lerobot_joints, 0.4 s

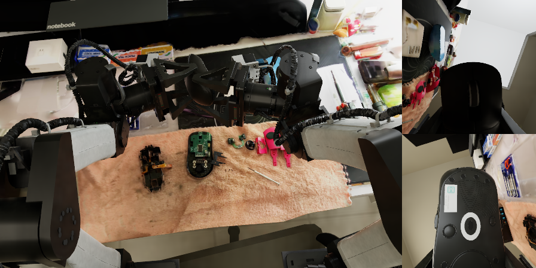R joints 16 95 34 52 -56 97, 328 28 167, 31 95 -9, -26 -1 -97, 62. L joints -2 99 39 45 69 -90, 359 44 159, 32 -94 -9, 27 0 96, 60. Camera 5 12 692, 41 4 -91, -7 -100 -7
{"right_j1.pos": 15.5, "right_j2.pos": 94.7, "right_j3.pos": 34.0, "right_j4.pos": 51.8, "right_j5.pos": -56.1, "right_j6.pos": 96.9, "right_grip.pos": 66, "left_j1.pos": -1.7, "left_j2.pos": 98.8, "left_j3.pos": 38.5, "left_j4.pos": 44.9, "left_j5.pos": 69.3, "left_j6.pos": -90.4, "left_grip.pos": 63}

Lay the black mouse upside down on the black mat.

{"right_j1.pos": 15.6, "right_j2.pos": 94.9, "right_j3.pos": 33.6, "right_j4.pos": 52.0, "right_j5.pos": -56.0, "right_j6.pos": 97.2, "right_grip.pos": 60, "left_j1.pos": -1.7, "left_j2.pos": 99.0, "left_j3.pos": 38.3, "left_j4.pos": 46.0, "left_j5.pos": 69.4, "left_j6.pos": -90.7, "left_grip.pos": 91}
